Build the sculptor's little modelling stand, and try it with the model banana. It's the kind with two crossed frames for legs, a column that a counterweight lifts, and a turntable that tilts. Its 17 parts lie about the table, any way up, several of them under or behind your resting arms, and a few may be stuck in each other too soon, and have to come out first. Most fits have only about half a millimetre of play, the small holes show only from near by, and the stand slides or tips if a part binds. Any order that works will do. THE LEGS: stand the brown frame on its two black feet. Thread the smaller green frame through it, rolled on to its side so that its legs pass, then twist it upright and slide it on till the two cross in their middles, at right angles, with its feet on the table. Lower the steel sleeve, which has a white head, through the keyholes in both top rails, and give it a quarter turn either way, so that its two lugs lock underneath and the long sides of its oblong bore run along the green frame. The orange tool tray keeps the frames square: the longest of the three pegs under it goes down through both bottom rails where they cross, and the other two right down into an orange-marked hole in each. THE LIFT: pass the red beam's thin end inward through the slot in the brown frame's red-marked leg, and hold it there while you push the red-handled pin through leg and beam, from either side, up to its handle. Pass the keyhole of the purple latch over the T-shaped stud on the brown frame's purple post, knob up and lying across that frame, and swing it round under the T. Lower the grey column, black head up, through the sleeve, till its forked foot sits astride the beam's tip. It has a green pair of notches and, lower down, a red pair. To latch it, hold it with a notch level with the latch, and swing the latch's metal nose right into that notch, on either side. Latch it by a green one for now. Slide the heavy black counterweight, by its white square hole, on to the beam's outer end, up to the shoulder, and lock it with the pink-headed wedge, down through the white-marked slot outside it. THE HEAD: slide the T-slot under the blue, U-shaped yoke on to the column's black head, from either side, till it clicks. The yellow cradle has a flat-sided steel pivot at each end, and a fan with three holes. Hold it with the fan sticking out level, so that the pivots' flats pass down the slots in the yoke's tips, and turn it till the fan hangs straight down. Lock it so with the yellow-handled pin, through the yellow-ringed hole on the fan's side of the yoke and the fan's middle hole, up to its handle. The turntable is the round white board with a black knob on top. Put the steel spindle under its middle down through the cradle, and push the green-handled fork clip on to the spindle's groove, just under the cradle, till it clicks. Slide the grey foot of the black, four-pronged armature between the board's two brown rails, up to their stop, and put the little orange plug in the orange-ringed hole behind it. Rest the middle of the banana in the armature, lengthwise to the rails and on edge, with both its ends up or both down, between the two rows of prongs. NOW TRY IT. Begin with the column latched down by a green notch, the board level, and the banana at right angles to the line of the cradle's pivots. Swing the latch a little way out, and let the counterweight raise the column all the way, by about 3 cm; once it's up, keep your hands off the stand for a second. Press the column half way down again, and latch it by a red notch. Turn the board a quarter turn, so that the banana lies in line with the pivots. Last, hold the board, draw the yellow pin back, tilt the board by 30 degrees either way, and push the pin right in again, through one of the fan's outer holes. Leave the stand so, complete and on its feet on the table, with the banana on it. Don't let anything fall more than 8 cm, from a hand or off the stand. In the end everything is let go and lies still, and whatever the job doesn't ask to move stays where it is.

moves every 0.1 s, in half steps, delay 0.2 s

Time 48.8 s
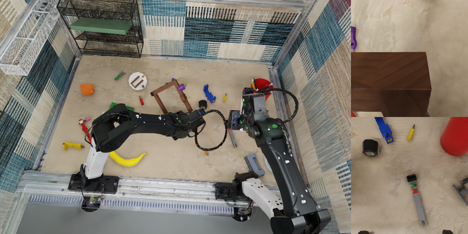C560 R565682355502578562600501495062 L511724377505568573552561440018

L532430526543464436490
L528438524541464437490
L522444520539464439490
L520448519537464437490
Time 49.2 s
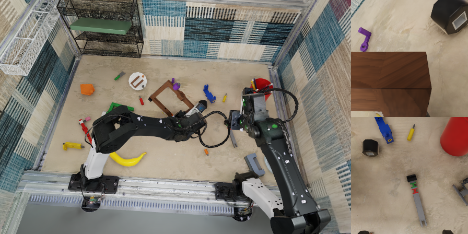C560 R565682355502578562600501495062 L515720378508557582573552456018

L515452513535464437490
L513454511535466437490
L511458507533466437490
L506462506533466437490
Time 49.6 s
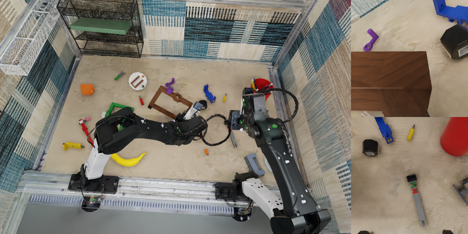C560 R565682355502578562600501495062 L517719379509547588587539470018

L504466504531468437490
L500470502529468439490
L498468502524476452490
L498464504519482466490
